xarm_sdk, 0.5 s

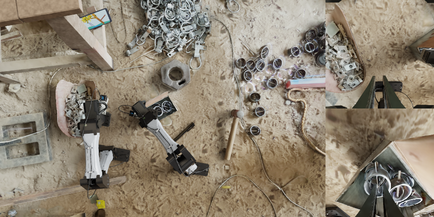R 240 40 59, 8 -3 -100, 99 -6 8, 13. L 206 276 172, 20 0 -98, 0 -100 0, 18. Camera 215 -27 1444, 6 1 -100, 17 -99 0
right.set_servo_cartesian([240.3, 40.2, 59.3, 175.4, 1.3, 86.2])
right.set_gripper_position(124)
left.set_servo_cartesian([206.3, 275.6, 171.7, 179.9, -11.7, -0.2])
left.set_gripper_position(165)

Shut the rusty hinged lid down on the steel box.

right.set_servo_cartesian([266.3, 41.1, 186.8, 167.6, -1.1, 108.8])
right.set_gripper_position(366)
left.set_servo_cartesian([206.2, 275.5, 171.7, 180.0, -11.8, -0.2])
left.set_gripper_position(171)
